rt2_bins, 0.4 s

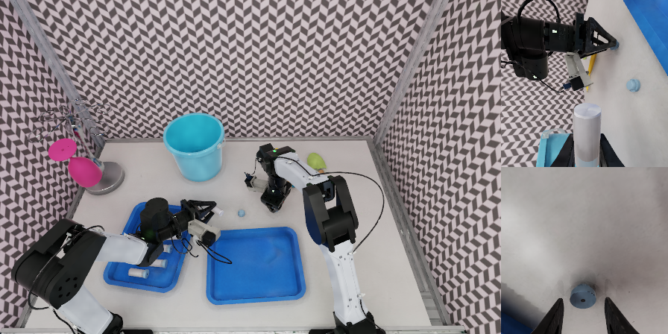R 408 -137 28, 0 -1 -100, 86 -50 0, 40. L 345 64 121, 59 -77 -24, -27 9 -96, 22. Camera -124 -63 881, 64 1 -77, 0 -100 -1

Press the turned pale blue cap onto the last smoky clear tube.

0 128 127 127 128 128 128 145 128 128 128 128 128 128 210
